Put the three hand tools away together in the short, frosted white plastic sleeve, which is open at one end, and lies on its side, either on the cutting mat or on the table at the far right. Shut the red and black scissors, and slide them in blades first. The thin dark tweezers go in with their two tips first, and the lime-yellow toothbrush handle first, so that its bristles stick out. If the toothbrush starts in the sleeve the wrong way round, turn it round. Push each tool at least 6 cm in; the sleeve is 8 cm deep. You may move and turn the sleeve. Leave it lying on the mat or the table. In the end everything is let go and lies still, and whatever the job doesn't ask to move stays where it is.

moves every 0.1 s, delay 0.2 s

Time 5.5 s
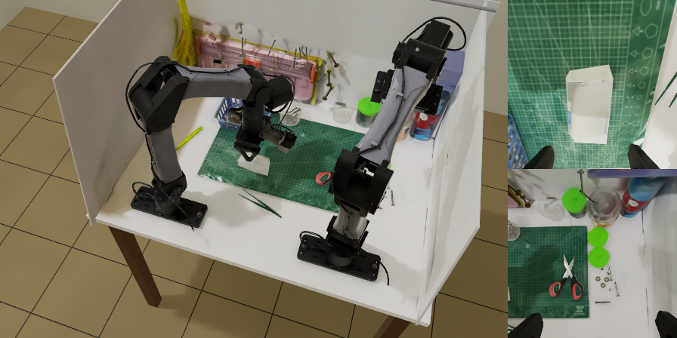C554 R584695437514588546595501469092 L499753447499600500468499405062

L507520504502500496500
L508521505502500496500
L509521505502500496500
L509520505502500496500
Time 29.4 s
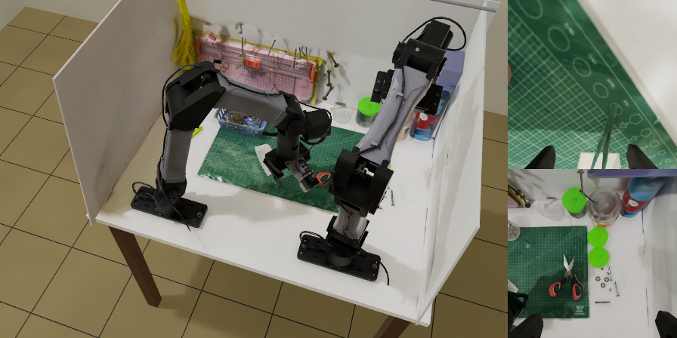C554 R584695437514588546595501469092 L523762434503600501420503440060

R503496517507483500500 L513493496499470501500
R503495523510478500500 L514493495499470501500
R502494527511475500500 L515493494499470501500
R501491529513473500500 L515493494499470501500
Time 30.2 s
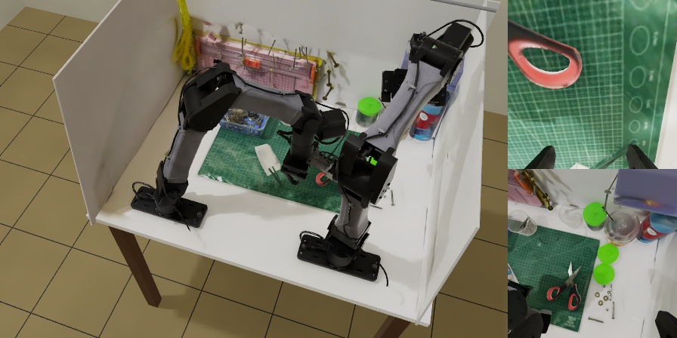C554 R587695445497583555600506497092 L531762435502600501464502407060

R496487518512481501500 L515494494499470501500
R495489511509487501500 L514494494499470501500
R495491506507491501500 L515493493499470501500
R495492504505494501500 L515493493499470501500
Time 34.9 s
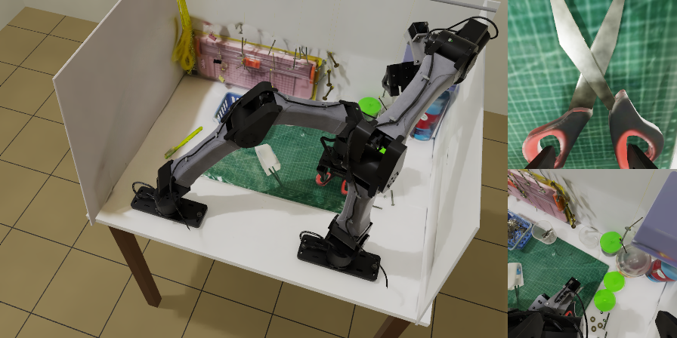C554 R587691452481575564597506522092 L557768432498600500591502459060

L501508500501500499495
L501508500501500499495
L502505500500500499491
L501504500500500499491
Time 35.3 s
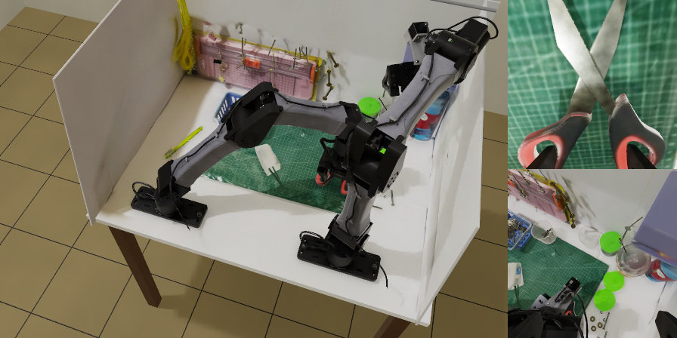C554 R587691452481575563597506522092 L557769432499600500591501459057

L500504500501500499491
L498504501501500500491
L498504501501500501491
L498503501501500501491
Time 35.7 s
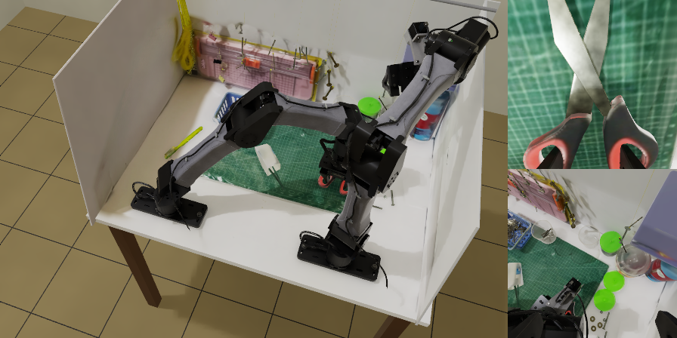C554 R587691452481575563597506522092 L557769432500600500591500460044

L498504501500500501491
L498504501500500501491
L498503500500500502491
L497503501500500502491
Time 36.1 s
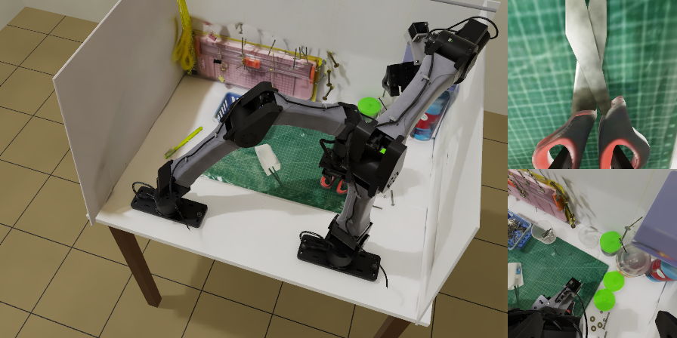C554 R587691452481575563597506522092 L558769432501600500592499460031

L498503501501500501491
L498503501501500502491
L497503501501500502491
L497503501501500502495
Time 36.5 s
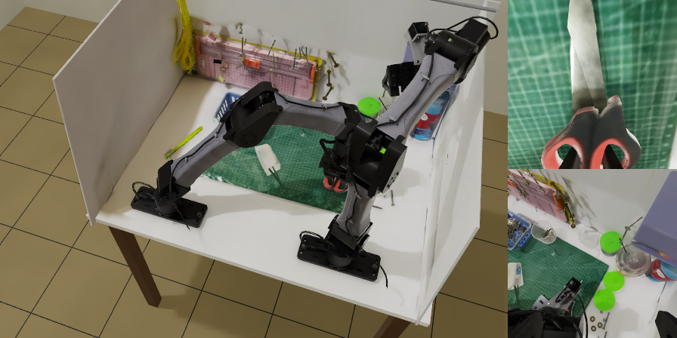C554 R587691452481575563597506522092 L558769432501600500592499460020

L497503501501500502495
L497494501501500502495
L497485501500500502506
L487478493500495502500
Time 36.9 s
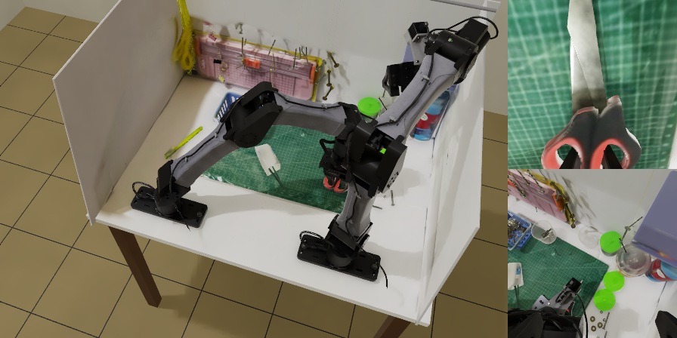C554 R587691452481575563597506522092 L558769432501600500592499460019

L476471485500489501500
L476472486500490501500
L471471481500487500500
L474470480501483497500
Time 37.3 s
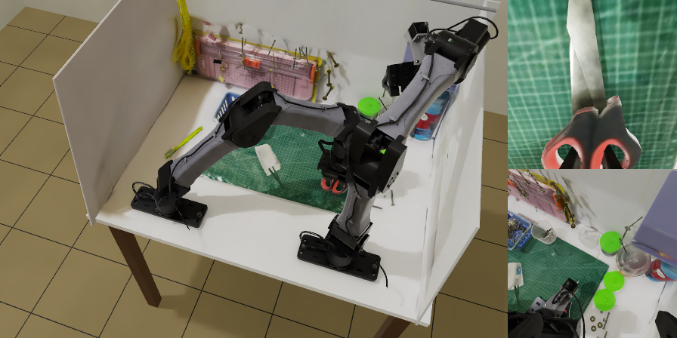C554 R587691452481575563597506522092 L554769429498600500593502464020

L473470481501483496500
L476468480501481493500
L481468480502479490500
L485467482502481489500
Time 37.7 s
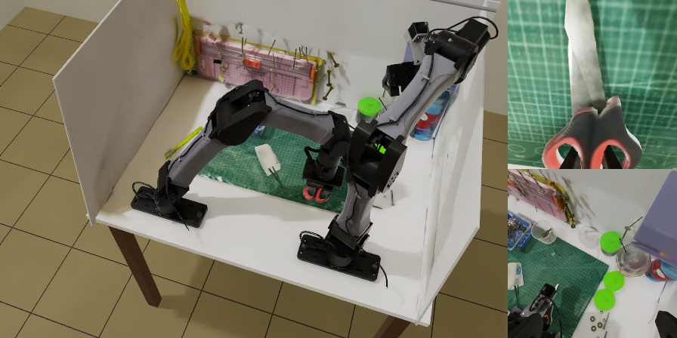C554 R587691452481575563597506522092 L542769422491600499597509477020

L486467480502480489500
L485469479501479489500
L485471482501480490500
L484472483501480491500
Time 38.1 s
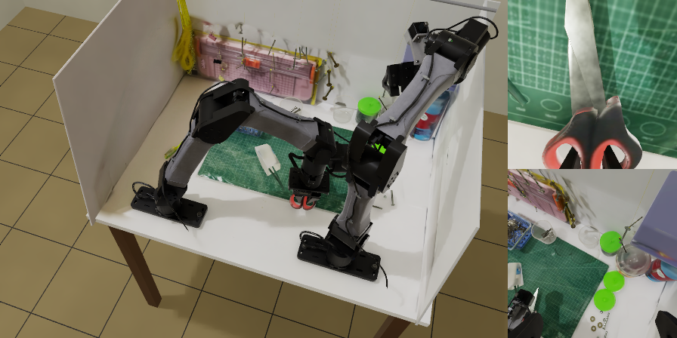C554 R587691452481575563597506522092 L532766415491600500599509494020

L488474484501481491500
L488476485500483491500
L493477489500487491500
L499483496500490491500
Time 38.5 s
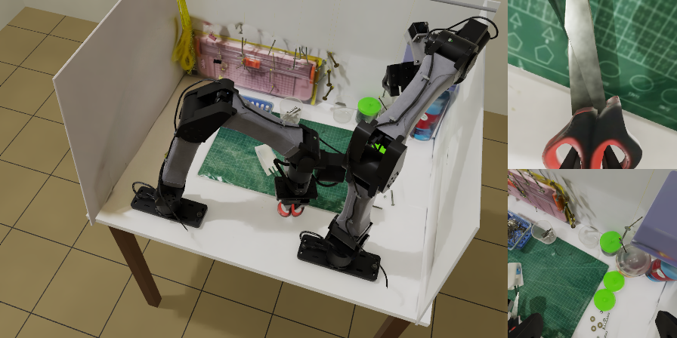C554 R587691452481575563597506522092 L524765409492600500599508511020

L504488500500493491500
L505491501500495492500
L506490501500497492500
L508488501500498492500
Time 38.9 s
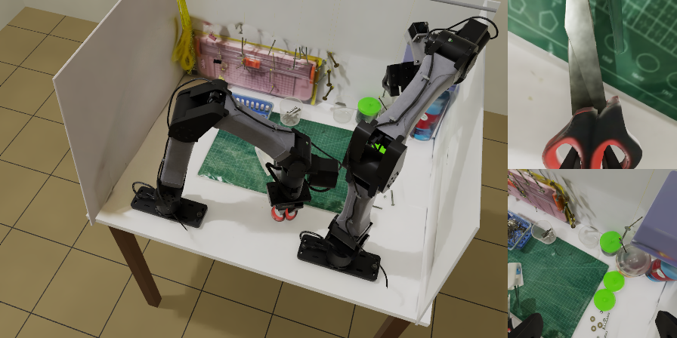C554 R587691452481575563597506522092 L520766407493600501598507519020

L508489501500499492500
L509490501500499492500
L508491501500499493500
L509489501500499493500
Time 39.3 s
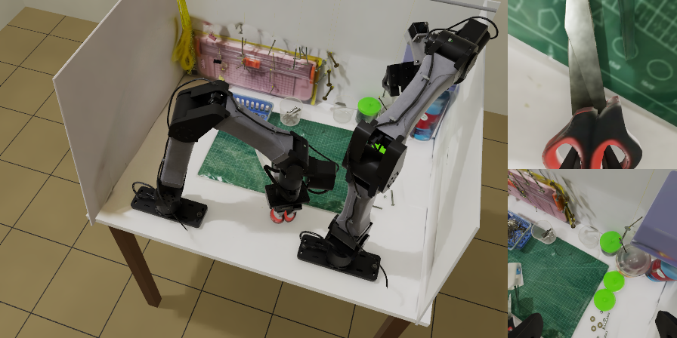C554 R587691452481575563597506522092 L520768407494600501598506521020

L508487501500499494500
L508486501500499494500
L507486501500500495500
L506486501500500495500
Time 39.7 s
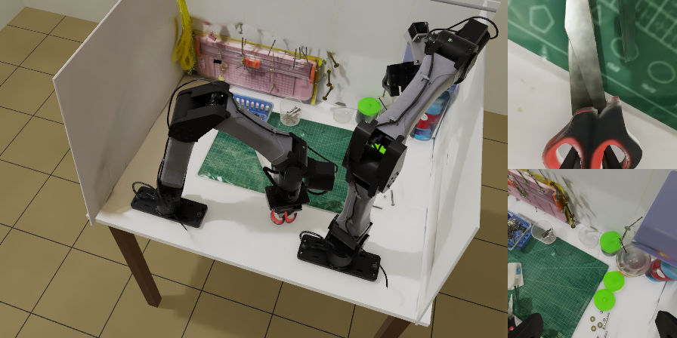C554 R587691452481575563597506522092 L520769407495600500598505522020

L506486501500500495500
L506486501500500495500
L505487501500500495500
L504489501500500497500
L503494501
L501498501
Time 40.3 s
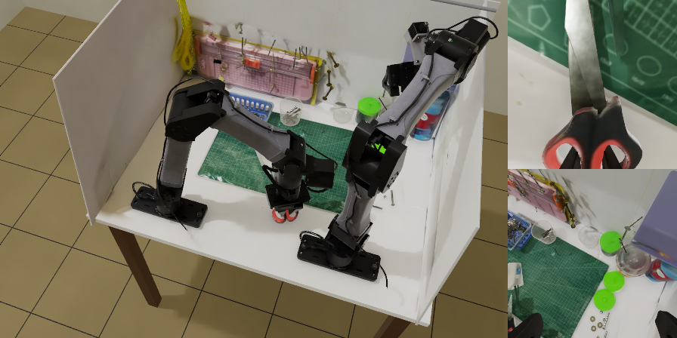C554 R587691452481575563597506522092 L522767407499600500598501522020

L501498501
hold
hold
hold
hold
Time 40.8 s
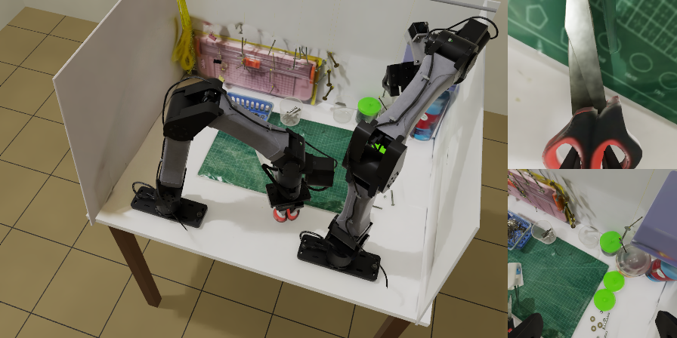C554 R587691452481575563597506522092 L522766407500600500598500522020

L497501500
L498502500
hold
hold
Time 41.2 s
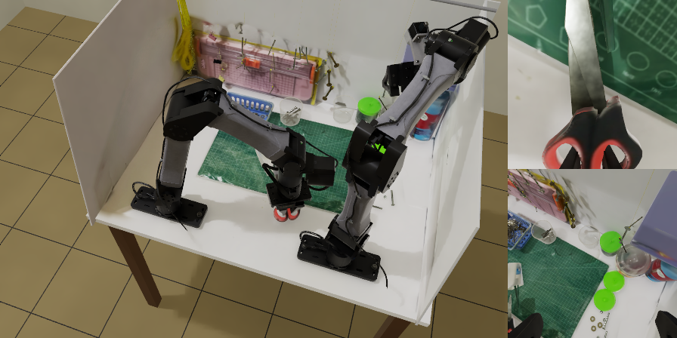C554 R587691452481575563597506522092 L522766407500600500598500522020

hold
L500501505
L500501510500501500500
L500501514
L500501518
L500501519500498500500
L499501519500497500500
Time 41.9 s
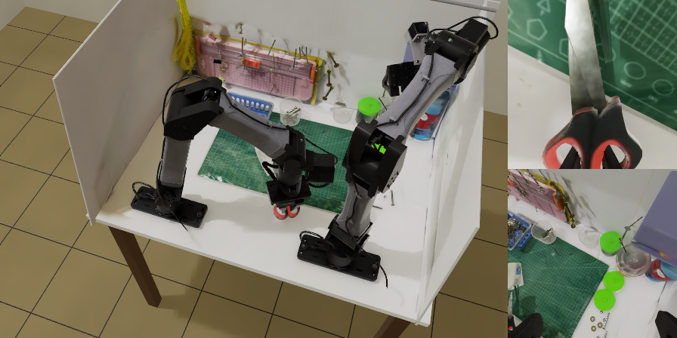C554 R587691452481575563597506522092 L522766409500600500598500521020

L499501522500495500500
L498501524500494500500
L497501526500493500500
L497502526500493500500
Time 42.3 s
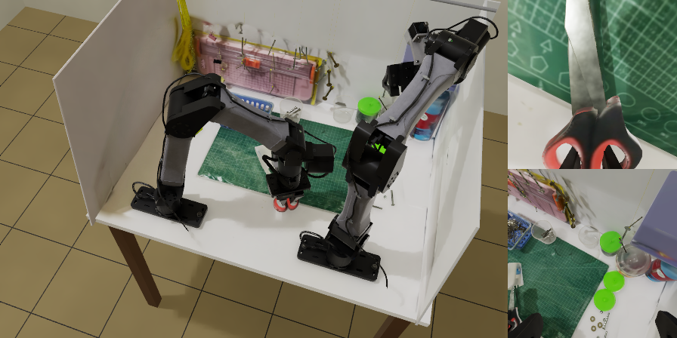C554 R587691452481575563597506522092 L522766415500600500597500526020

L497501518500495500500
L497501516500495500500
L498501515500495500500
L497501516500495500500
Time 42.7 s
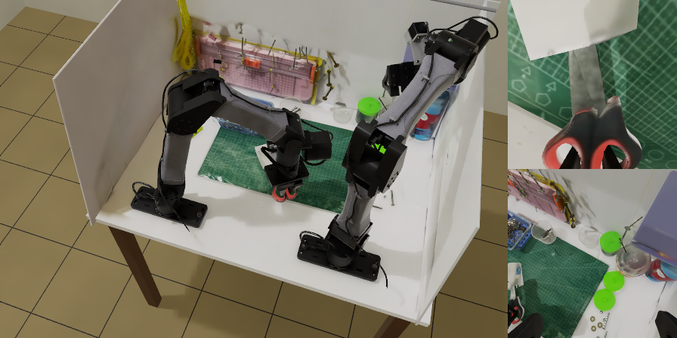C554 R587691452481575563597506522092 L522766422500600500594500533020

L497501515500495500500
L498501512500495500500
L498501511500495500500
L498501510500496500500
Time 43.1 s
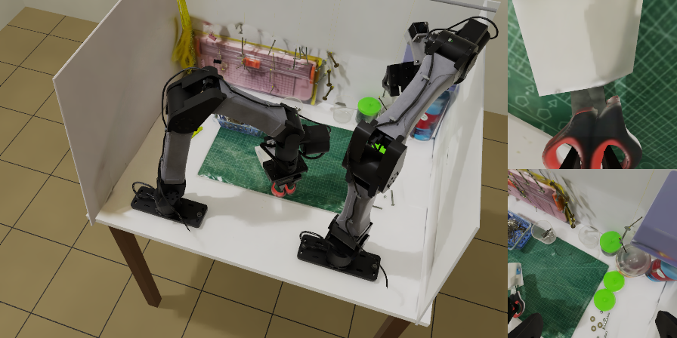C554 R587691452481575563597506522092 L521766426500600500592500538020

L498504509500496500500
L499506508500496500500
L499506506500497500500
L499506505
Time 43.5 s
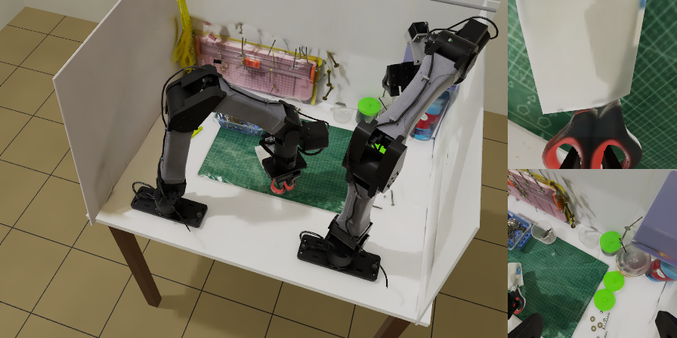C554 R587691452481575563597506522092 L520766429500600500591500541020

L499506504
L500506503
L500506503
L500506503
L500506502
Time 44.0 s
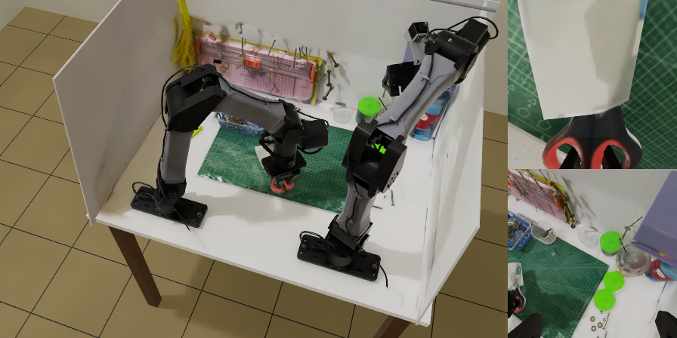C554 R587691452481575563597506522092 L520766430500600500591500542019

L500505501
L500504500
L499503500
L498502500
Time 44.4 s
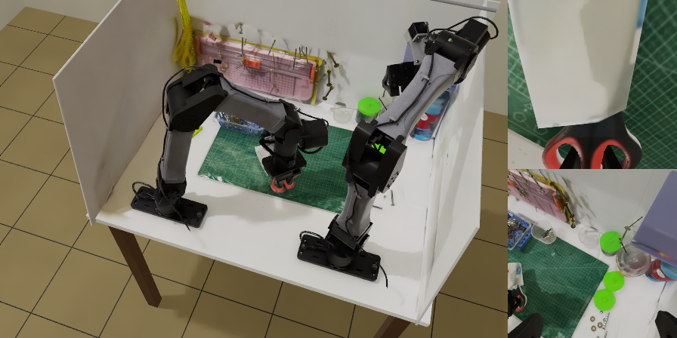C554 R587691452481575563597506522092 L521766430500600501590500543019

hold
hold
hold
hold
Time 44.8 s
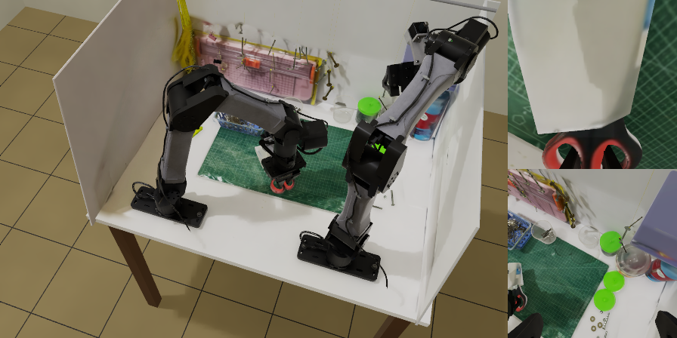C554 R587691452481575563597506522092 L520767430500600500590500543019

L500500500500500500514
L500500500500500500507
hold
hold
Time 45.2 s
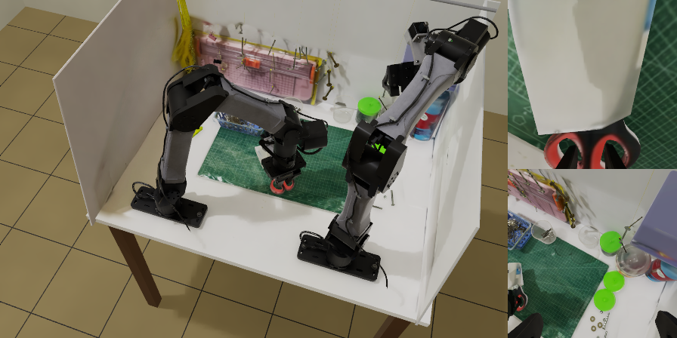C554 R587691452481575563597506522092 L520767430500600501590500543027

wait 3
L500490499
L500480499
L495466502500502500500
L491453504500504500500
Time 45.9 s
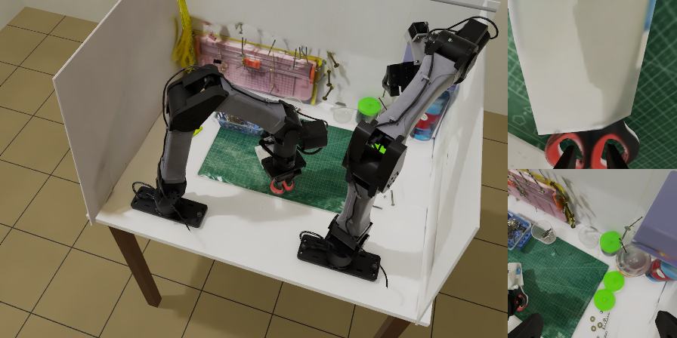C554 R587691452481575563597506522092 L520767430499600501590500543027

L478455511501510499509
L466464515502516500509
L460477514502519502505
L454489513503522504500
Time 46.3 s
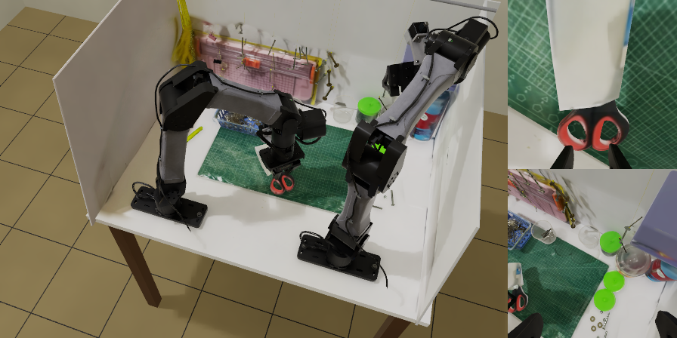C554 R587691452481575563597506522092 L518759433501600501591498542033

L453493513503524505500
L457493514503524503500
L459491516503525502500
L459492516503526501500
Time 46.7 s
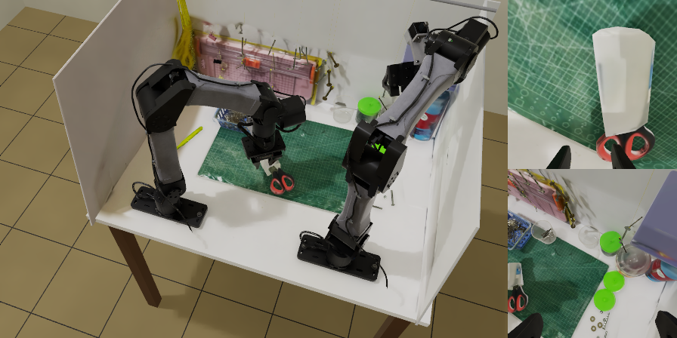C554 R587691452481575563597506522092 L505756439499600503596500528035

L461493515503525501500
L461493515504526501500
L462493516504527501500
L464493515504526501500
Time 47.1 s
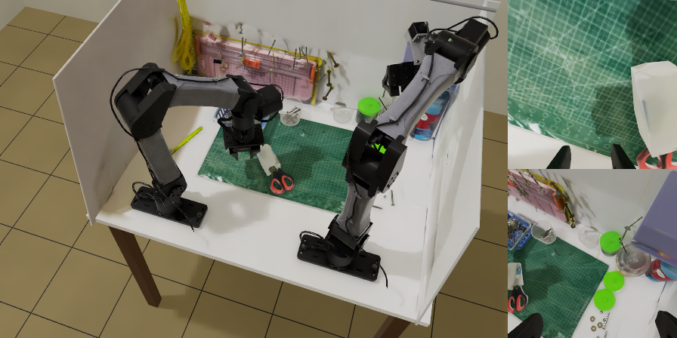C554 R587691452481575563597506522092 L492756445499600506599500511035

L464493516504527500500
L464494516504528500500
L466495515504528499500
L467495515504529499500
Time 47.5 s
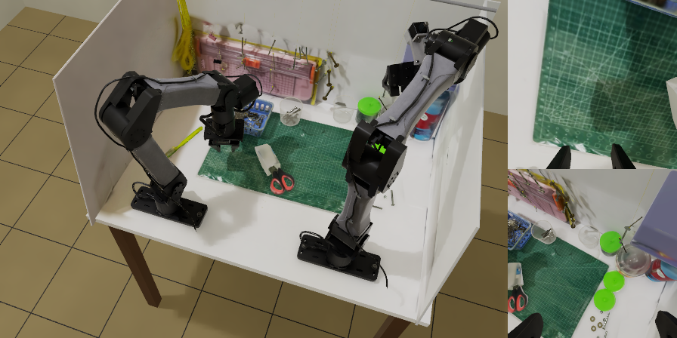C554 R587691452481575563597506522092 L479755451500600509600501493035

L468495516504530498500
L472494516504529497500
L474494518505530496500
L475494518505531495500
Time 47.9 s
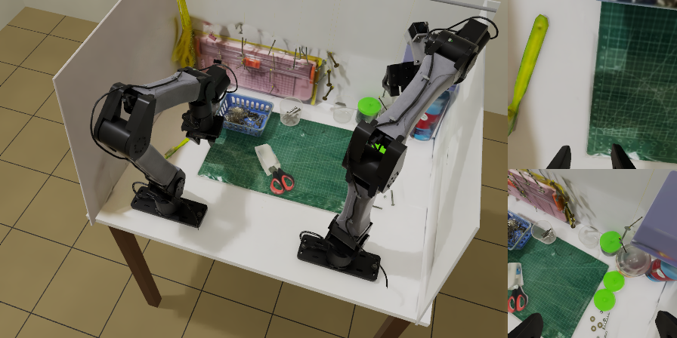C554 R587691452481575563597506522092 L465756457499599510597504476035

L477494519505530495500
L482498518506529494500
L488501518506527494500
L491503518505524494500
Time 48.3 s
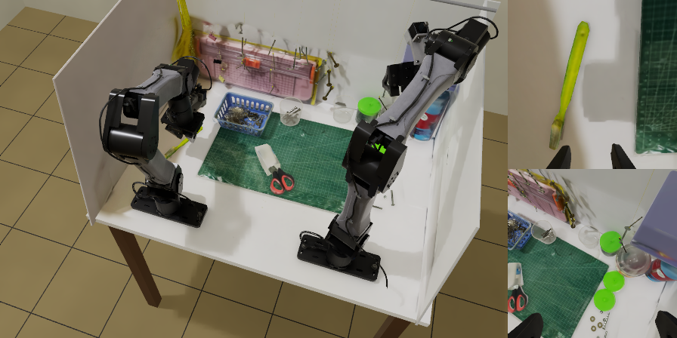C554 R587691452481575563597506522092 L452756461501600510591503459035

L495503517505521495500
L498501515505518495500
L503498513506514495500
L506500511506511495500
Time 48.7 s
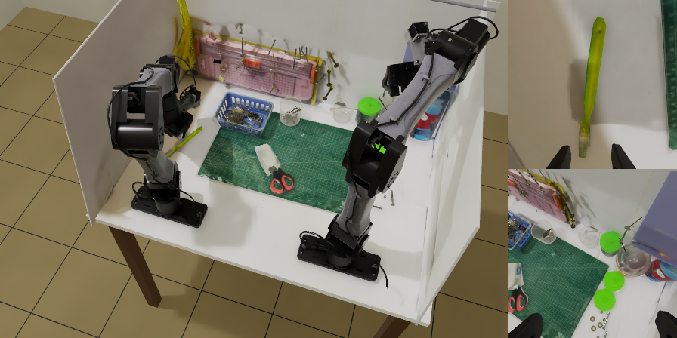C554 R587691452481575563597506522092 L445758464505599509584501445035

L509502510505508495500
L509505508504506495500
L508506507503505495500
L508506507504505495500
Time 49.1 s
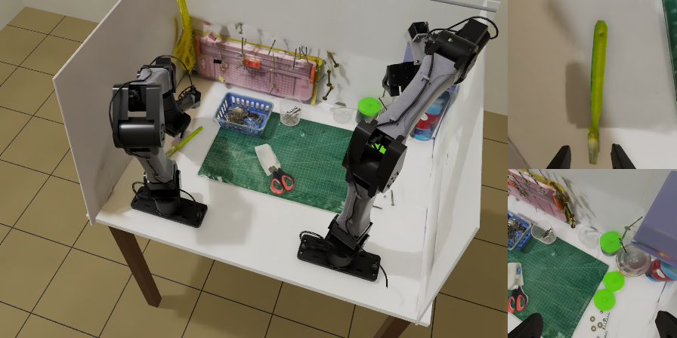C554 R587691452481575563597506522092 L444759465506599511580502440035

L508505507504504495500
L509502507504504495500
L509499508504504495500
L508498508504504495500
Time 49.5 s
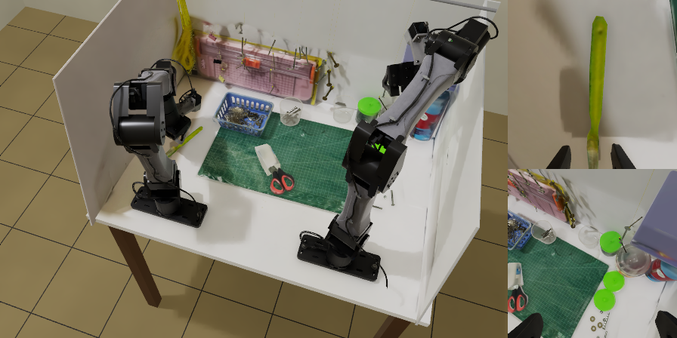C554 R587691452481575563597506522092 L444762465506599510579502439035

L508498506504504495500
L508498506503504495500
L509497505503504495500
L507497505503503496500
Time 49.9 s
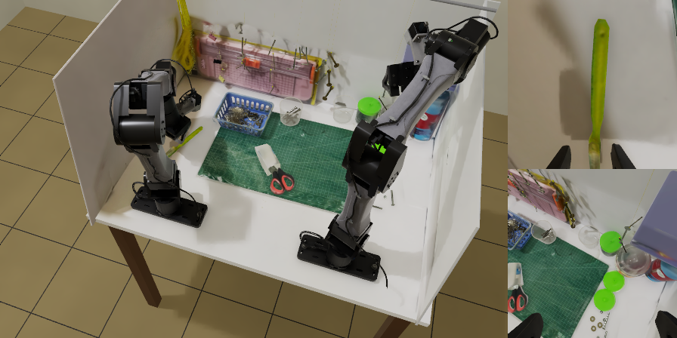C554 R587691452481575563597506522092 L444762466507599511579502439035

L505497504502502498500
L503498503
L502498502
L501498502
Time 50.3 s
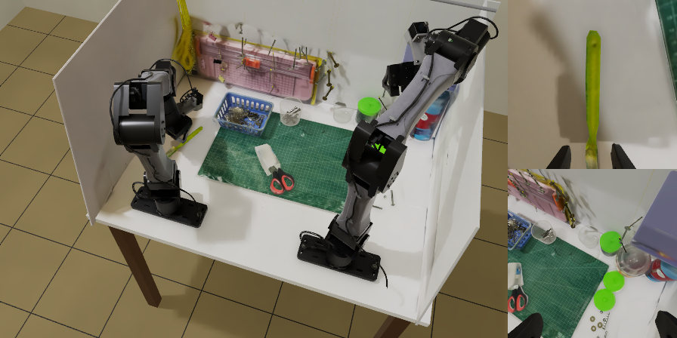C554 R587691452481575563597506522092 L446762467510599513578500437035

L501498501
L500498501
L500498501
L500498501
L500498501
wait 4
L500504502
L501510504
L501515503
L501519501
L500523496
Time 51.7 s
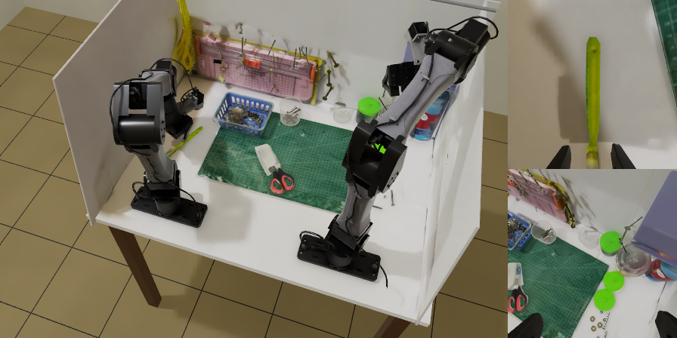C554 R587691452481575563597506522092 L447762468511598515577501436035

L499523495
L498521495
L498520496
L499516495
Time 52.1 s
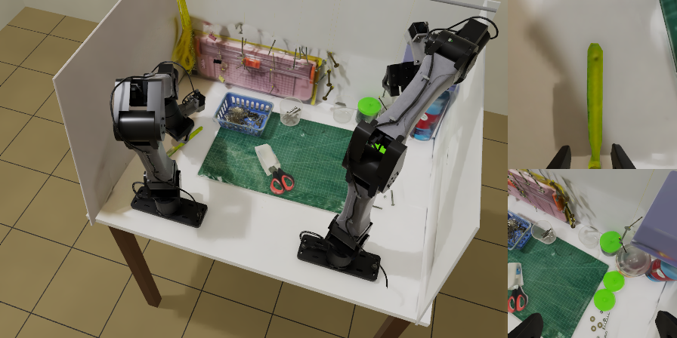C554 R587691452481575563597506522092 L447766469511598515576502436035

L499513494
L498511493497499500500
L498511492497499500500
L499511492497499500495
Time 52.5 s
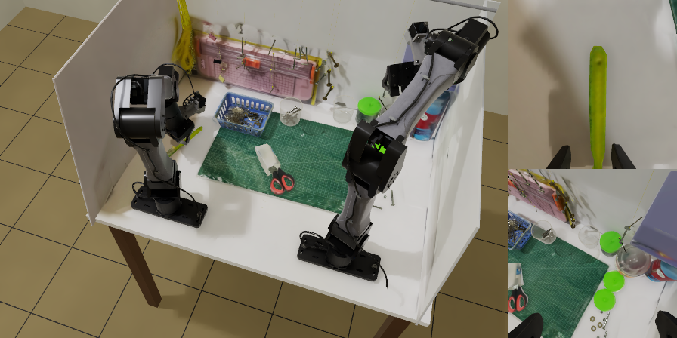C554 R587691452481575563597506522092 L447767470511598516576502436035

L499511491496499500495
L499509493497499500491
L499505496498499500491
L499503498499499500491
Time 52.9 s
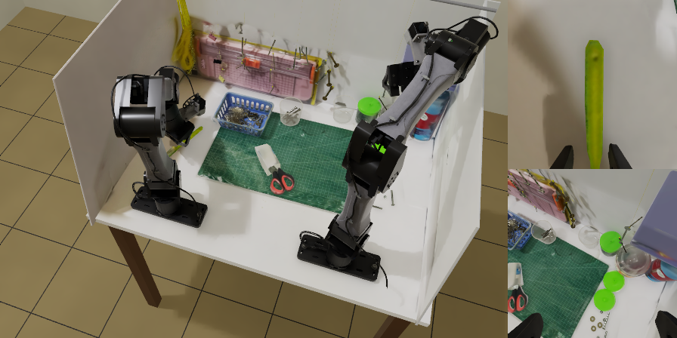C554 R587691452481575563597506522092 L447769468511598515576501436029

L498503498499499501491
L498503498499499501491
L498503498499499501492
L497503498499499501494
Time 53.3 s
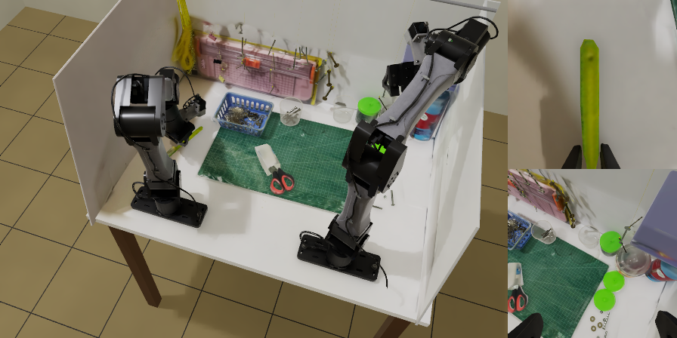C554 R587691452481575563597506522092 L448769468512598514576500436016

L497503498499499502494
L497503498499499502495
L498503498499499501506
L498493498
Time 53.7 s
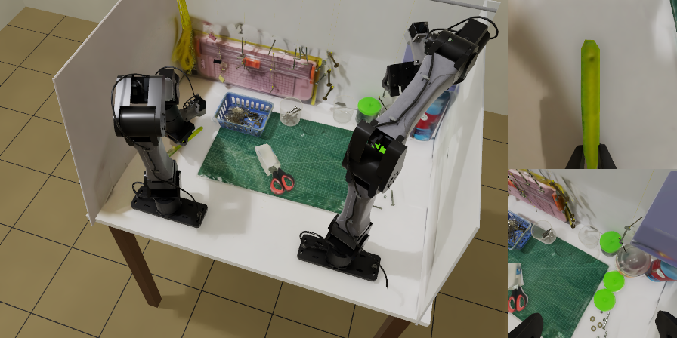C554 R587691452481575563597506522092 L448769468512598514577500436013

L498484498
L498469498
L498454499
L504443496501498501500
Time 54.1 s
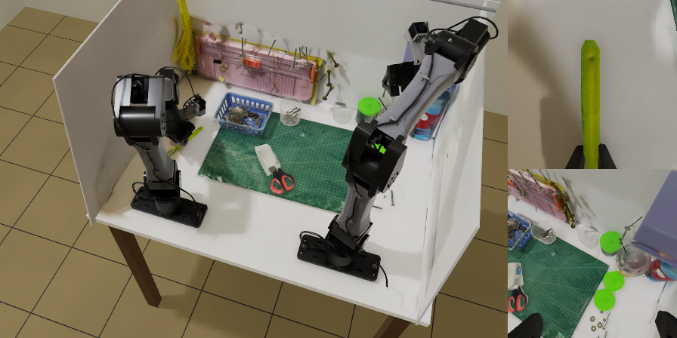C554 R587691452481575563597506522092 L447769468512598514577500436013

L510440491501496500500
L521453477498493500500
L530464469497490499500
L529474467496488499500
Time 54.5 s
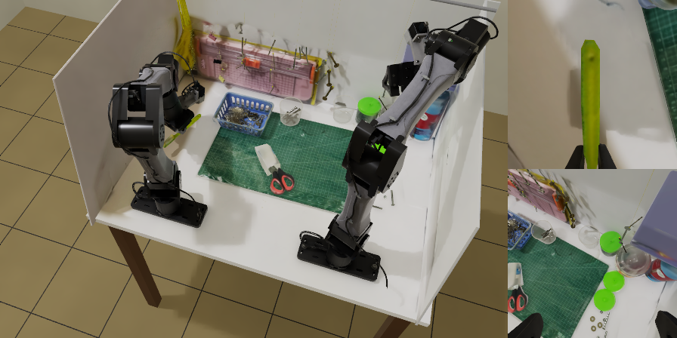C554 R587691452481575563597506522092 L449756469510598517578503438013

L528480469497484499500
L528485469498482499500
L531488469499481499500
L520491475499483499500
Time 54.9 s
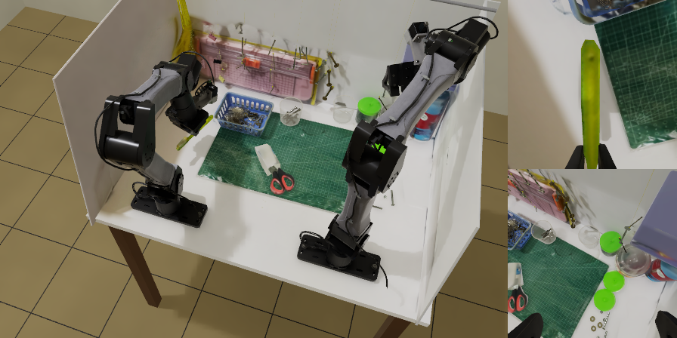C554 R587691452481575563597506522092 L460750461510598516582501442013

L518493475499481500500
L519494474499480500500
L527494470499481500500
L517493477500483500500
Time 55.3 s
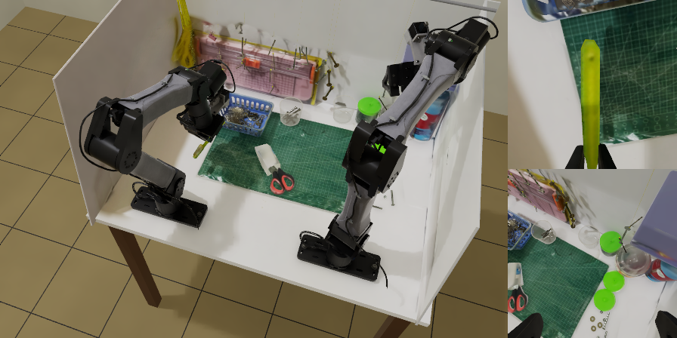C554 R587691452481575563597506522092 L470749454509598516588500452013

L516493479500481500500
L519493478500480501500
L527493475500480501500
L520490483501483500500
